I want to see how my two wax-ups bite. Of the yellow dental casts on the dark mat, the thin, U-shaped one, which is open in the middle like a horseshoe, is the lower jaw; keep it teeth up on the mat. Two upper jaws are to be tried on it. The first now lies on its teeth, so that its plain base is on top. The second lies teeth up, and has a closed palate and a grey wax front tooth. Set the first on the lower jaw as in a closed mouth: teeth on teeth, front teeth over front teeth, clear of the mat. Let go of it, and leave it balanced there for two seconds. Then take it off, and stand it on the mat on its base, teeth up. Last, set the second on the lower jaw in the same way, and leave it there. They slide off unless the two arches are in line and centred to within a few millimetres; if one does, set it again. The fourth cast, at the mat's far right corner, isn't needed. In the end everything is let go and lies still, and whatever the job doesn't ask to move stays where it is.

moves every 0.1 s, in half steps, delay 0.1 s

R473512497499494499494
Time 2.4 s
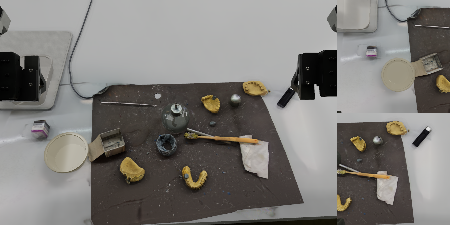C559 R565604326497589546600502501094 L435604325502589546600498500094

R446526494494486497494
R423536492493480496500
R447518492500488497500
R452512493504492496494
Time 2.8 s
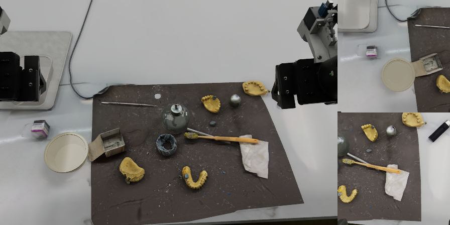C559 R554610325492592538599503514089 L435604325502589546600498500094

R447512492505492494494
R429522492503488494500
R447514495504494496500
R453516498504496496493
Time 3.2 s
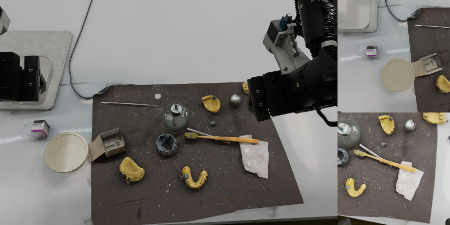C559 R545614323491593536597501523083 L435604325502589546600498500094

R448516498504494496493
R432526494501488496500
R450518498503492497500
R452522502501494499494
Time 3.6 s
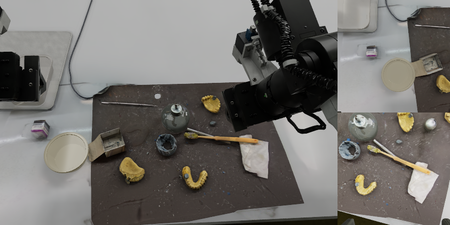C559 R534618321489594533595500533076 L435604325502589546600498500094

R445526504500494497494
R426536500497488494500
R445530501498492496500
R448530504498494496494
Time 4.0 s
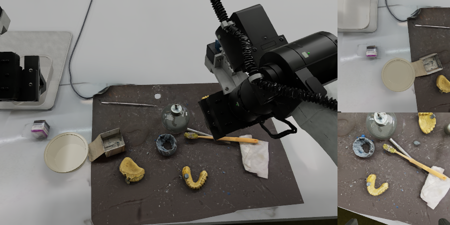C559 R525622320488594530592499540071 L435604325502589546600498500094

R443530502498492496494
R426538500497486494500
R445530501497492497500
R446530502498492496500
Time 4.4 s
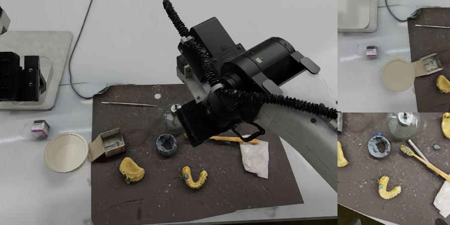C559 R513628318487596525587499549065 L435604325502589546600498500094

R442530501498492496500
R425538496496486496500
R441528500499490499500
R441520502500490500500
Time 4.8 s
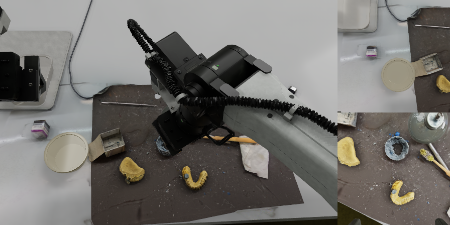C559 R505634317488597521583498555065 L435604325502589546600498500094

R434518504500488500500
R416526499499484499500
R432518503500488500500
R435518503500490503500
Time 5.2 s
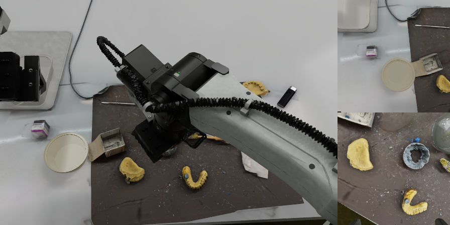C559 R494641316489598516577498563065 L435604325502589546600498500094

R431518504500490503500
R419524502497486503500
R431522499497488503500
R452524499499492504500
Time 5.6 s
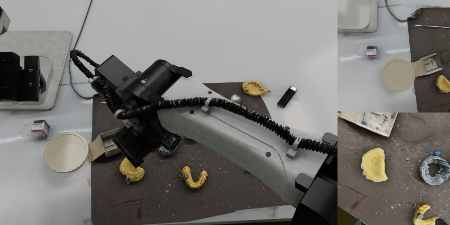C559 R487645316490598515574498568065 L435604325502589546600498500094

R465522500500494506500
R469526501500496506500
R473534497497494503500
R479538494496494499500
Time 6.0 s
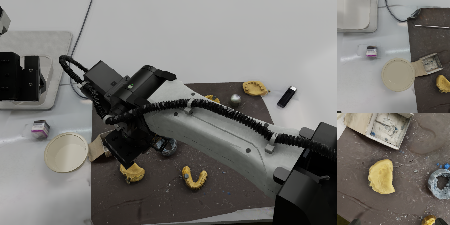C559 R482648317488598516572498569065 L435604325502589546600498500094

R481536491496496499500
R483530489496496499500
R485528489496496499500
R487528491494496500500
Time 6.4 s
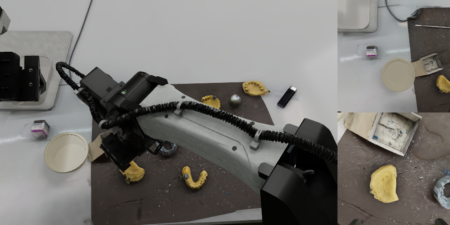C559 R480651317488598515571498570065 L435604325502589546600498500094

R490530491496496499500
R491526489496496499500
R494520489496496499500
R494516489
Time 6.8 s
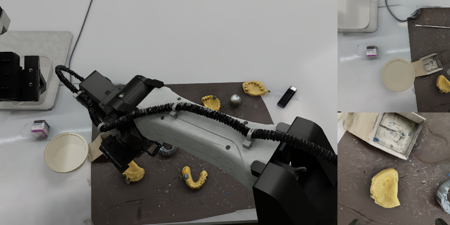C559 R479654317488598515571498570065 L435604325502589546600498500094

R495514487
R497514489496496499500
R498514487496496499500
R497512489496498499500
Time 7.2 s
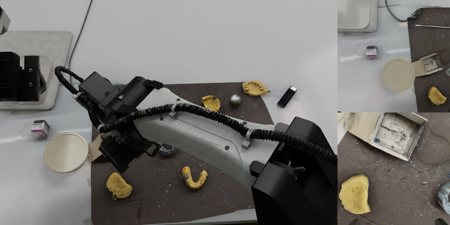C559 R479654317488598515571498571065 L435604325502589546600498500094

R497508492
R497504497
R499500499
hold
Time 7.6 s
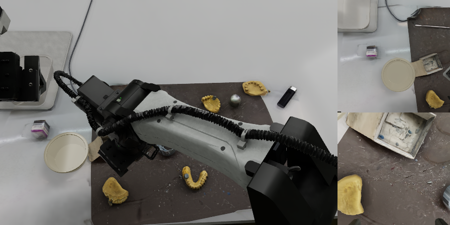C559 R478656316488598514570499571065 L435604325502589546600498500094

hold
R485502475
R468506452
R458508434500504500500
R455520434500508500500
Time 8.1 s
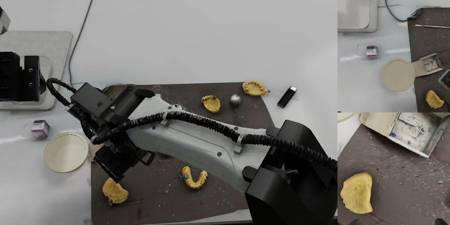C559 R474656309487598512567500574065 L435604325502589546600498500094

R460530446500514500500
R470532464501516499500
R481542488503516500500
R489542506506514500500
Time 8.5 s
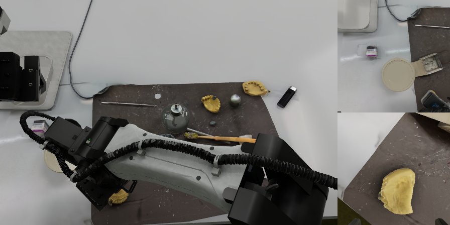C559 R467661299487599510568501574065 L435604325502589546600498500094

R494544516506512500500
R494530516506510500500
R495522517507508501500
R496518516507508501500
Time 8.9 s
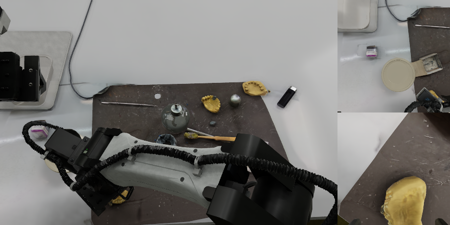C559 R466668299487599510569502572065 L435604325502589546600498500094

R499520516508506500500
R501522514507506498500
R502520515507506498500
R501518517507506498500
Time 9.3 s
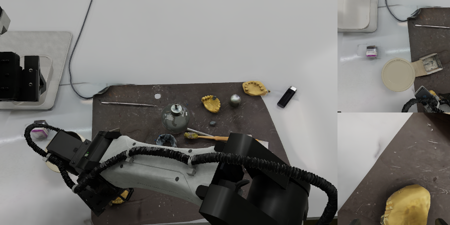C559 R466670300487599510569502572065 L435604325502589546600498500094

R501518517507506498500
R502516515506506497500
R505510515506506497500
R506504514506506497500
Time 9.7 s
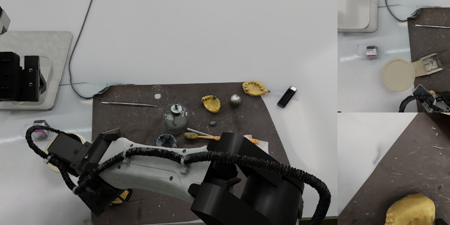C559 R465673300487599510569502572065 L435604325502589546600498500094

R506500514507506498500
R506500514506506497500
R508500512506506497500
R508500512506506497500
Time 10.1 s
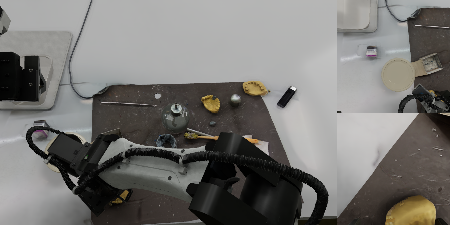C559 R465673300487599511570501572065 L435604325502589546600498500094

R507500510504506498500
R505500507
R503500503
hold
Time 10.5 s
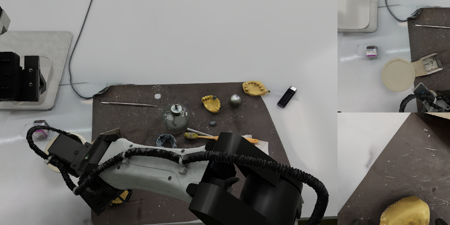C559 R465673301488598513571499570065 L435604325502589546600498500094

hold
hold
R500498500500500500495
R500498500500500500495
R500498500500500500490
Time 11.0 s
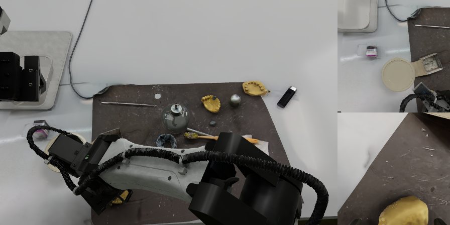C559 R466674301488598513571499570061 L435604325502589546600498500094

R500498500500500500490
R500498500500500500490
R500498500500500500490
R500498500500500500490
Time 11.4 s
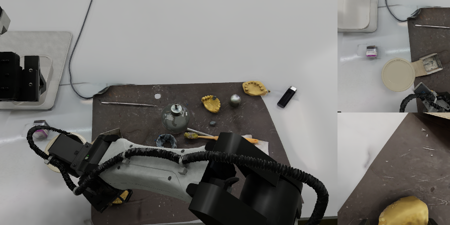C559 R466674301488598513571499570047 L435604325502589546600498500094

R500498500500500500490
R500498500500500500490
R500498500500500500495
R500498500500500500495
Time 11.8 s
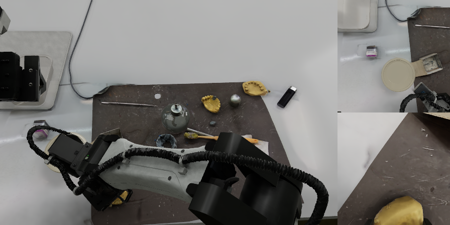C559 R466674301488598513571499570041 L435604325502589546600498500094

R501452499500498500495
R503406497500498500505
R506362497
R510330495
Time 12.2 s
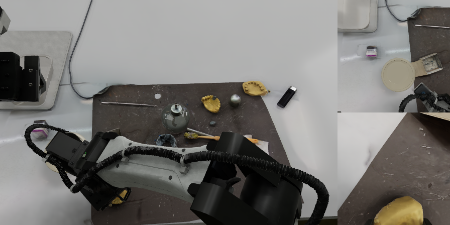C559 R465670301489599513571499570041 L435604325502589546600498500094

R542350495503490506500
R576386494502482504500
R597424495500478500500
R606460497499472499500
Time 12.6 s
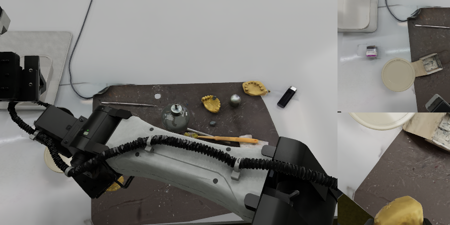C559 R468649303483597516570500572041 L435604325502589546600498500094

R602480496497468500500
R597490492499462504500
R562486492499468507500
R555482494500466511500
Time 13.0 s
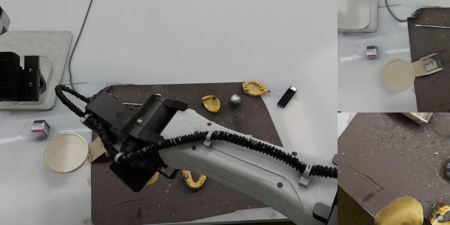C559 R486647304485598515563498577041 L435604325502589546600498500094

R552482496501464514500
R573488497499462516500
R548484498502468515500
R544482497502464518500
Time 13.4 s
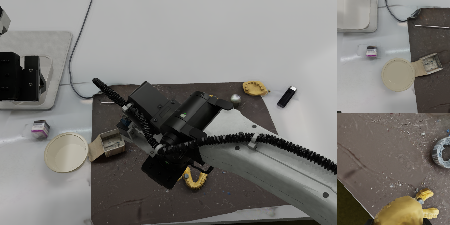C559 R499647305483598513555499583041 L435604325502589546600498500094

R547486497504460520500
R565488497504460520500
R545484498505466518500
R539486496505462518500
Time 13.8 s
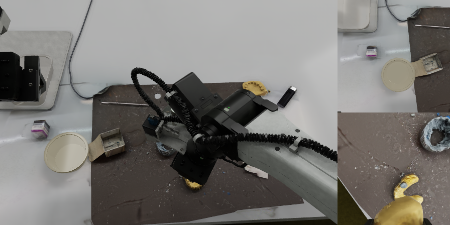C559 R512647308477597512546500589041 L435604325502589546600498500094

R546492491502458518500
R560496490501460517500
R546492488502464515500
R525502479501464514500
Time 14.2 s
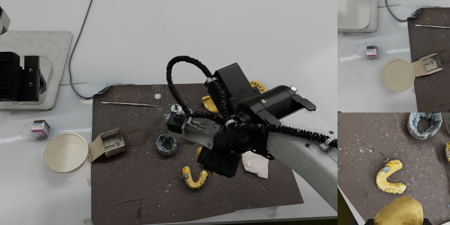C559 R522647311472595512536499593041 L435604325502589546600498500094

R513514474498468514500
R512520475498474514500
R508514483501478514500
R500506489502480515500
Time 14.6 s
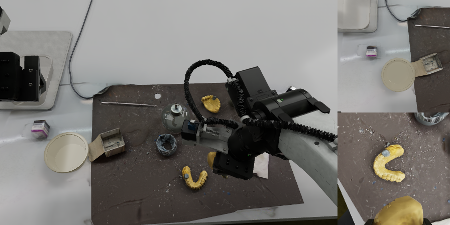C559 R526651308471596507528501596041 L435604325502589546600498500094

R494502492504482517500
R493500496505486515500
R493502496505486515500
R493502499505488515500
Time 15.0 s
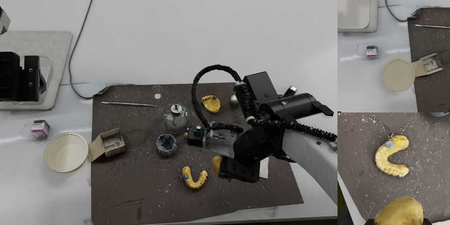C559 R529654307470595505524502597041 L435604325502589546600498500094

R493500499505488515500
R487496499503490514500
R483492498503490514500
R481492496503492514500
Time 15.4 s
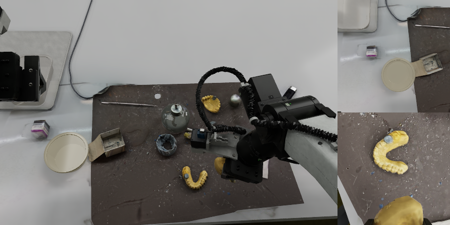C559 R530655308470595505522501598041 L435604325502589546600498500094

R481492496502492515500
R481492496501492514500
R484490496502494513500
R489492498502496510500
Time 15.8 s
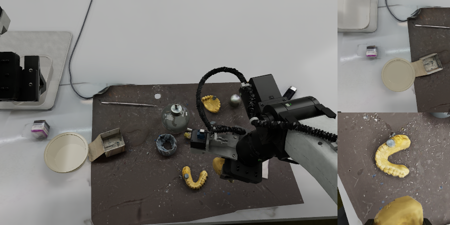C559 R529655307466594505519502598041 L435604325502589546600498500094

R493494499502498507500
R497496500
hold
hold
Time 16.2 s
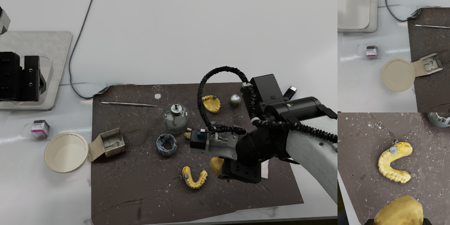C559 R528654307463593505518502598041 L435604325502589546600498500094

hold
hold
R478516507500502497500
R458528513
R446536518499506499500
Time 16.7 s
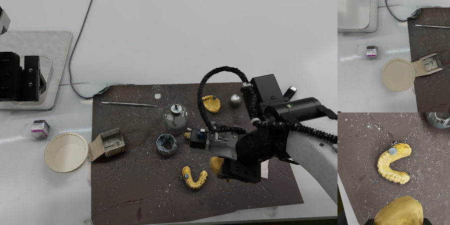C559 R526655308462592505517501598041 L435604325502589546600498500094

R450540519497508497500
R464536521497512494500
R474534519500512494500
R481532515500510494500
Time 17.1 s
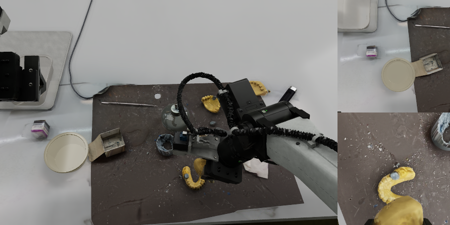C559 R518659309460592505517502599041 L435604325502589546600498500094

R488534510500508492500
R490532507500508492500
R492530509500506492500
R493530507500506492500
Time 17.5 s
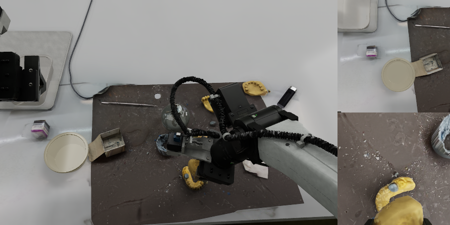C559 R516662309460592505518502598041 L435604325502589546600498500094

R492530509500506492500
R495528506500506492500
R497522506500506492500
R502518507500506492500
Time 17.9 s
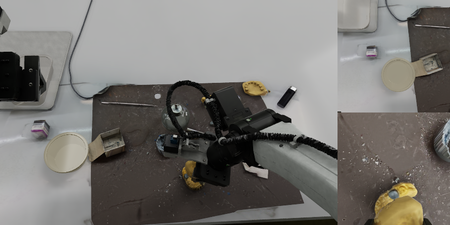C559 R514664309460592506519502598041 L435604325502589546600498500094

R502516507498504490500
R503516506498504490500
R502516504498504490500
R502510507501504493500
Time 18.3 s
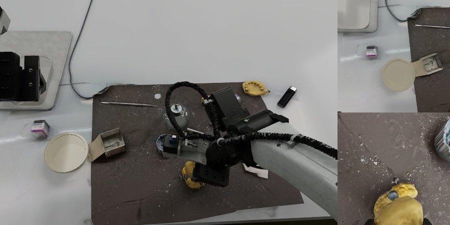C559 R515665309462592505520503598041 L435604325502589546600498500094

R502504507
R500500506
hold
hold
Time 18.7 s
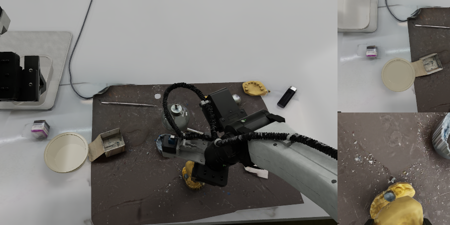C559 R515666310464593506521501598041 L435604325502589546600498500094

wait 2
R494502497
R491506495
R488510492
R494512492
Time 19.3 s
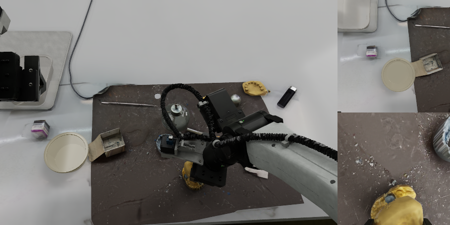C559 R513666310464593507521501598041 L435604325502589546600498500094

R500516492
R503518494
R503514494
R503512494
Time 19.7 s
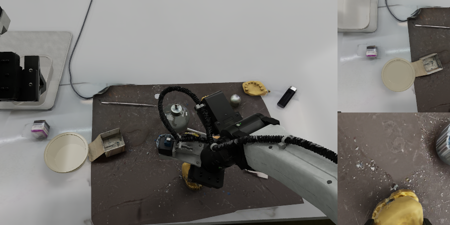C559 R513668309464593507521501598041 L435604325502589546600498500094

R503508494
R503508494
R504508493
R504508493
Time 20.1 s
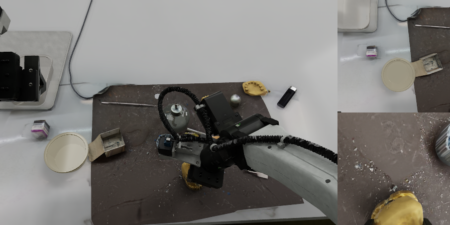C559 R513668310464593507521501598041 L435604325502589546600498500094

R504506493
R503504497
hold
hold
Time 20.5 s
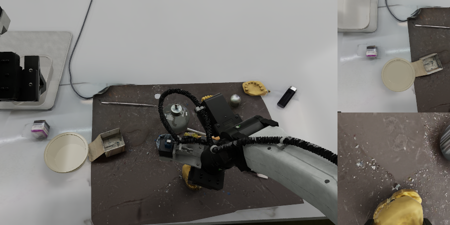C559 R513669309464593507521501598041 L435604325502589546600498500094

hold
R500500500500500500517
R500500500500500500517
R500500500500500500511
hold
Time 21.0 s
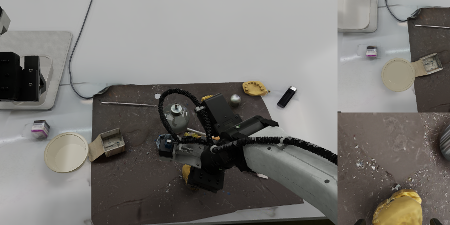C559 R513669309464593507521501598057 L435604325502589546600498500094

hold
hold
hold
hold
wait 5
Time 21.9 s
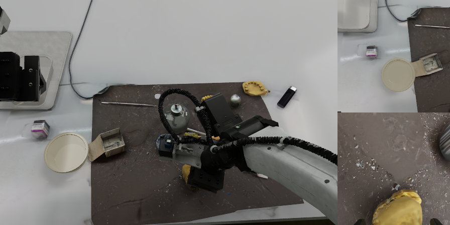C559 R513669309464593507521501598057 L435604325502589546600498500094

hold
hold
hold
hold
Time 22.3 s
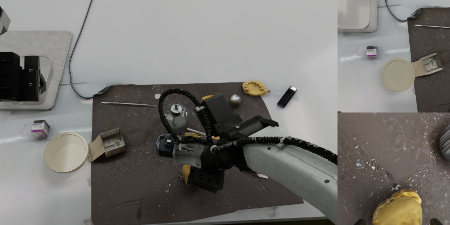C559 R513669309464593507521501598057 L435604325502589546600498500094

hold
hold
hold
hold
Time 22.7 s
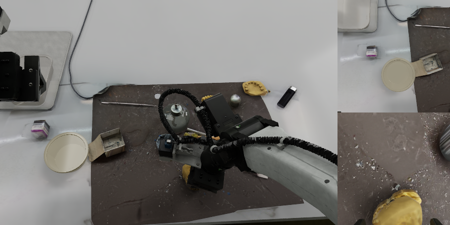C559 R513669309464593507521501598057 L435604325502589546600498500094

hold
hold
hold
hold
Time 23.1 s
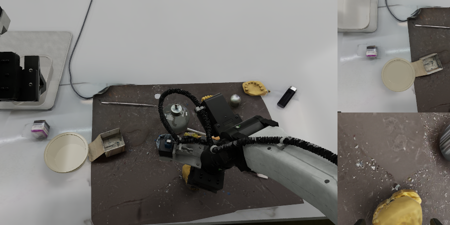C559 R513669309464593507521501598057 L435604325502589546600498500094

hold
hold
hold
hold
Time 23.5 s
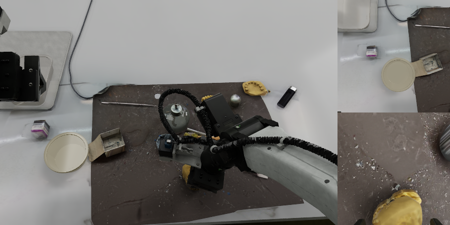C559 R513669309464593507521501598057 L435604325502589546600498500094

hold
hold
hold
R501500499499500499495
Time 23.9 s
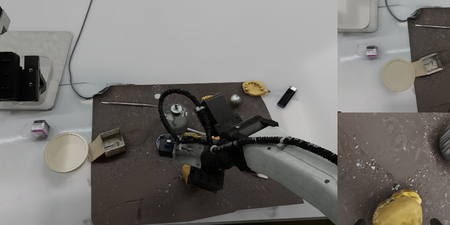C559 R513669309464593507521501598057 L435604325502589546600498500094

R501500499499500499495
R501500499499500499490
R501500499499500499490
R501500499500500500490
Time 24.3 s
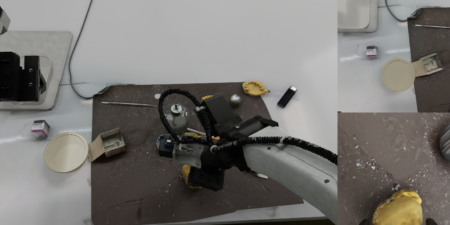C559 R513669309464593507521501598047 L435604325502589546600498500094

R500500500500500500490
R500498500500500500490
R500500500500500500490
R500500500500500500495
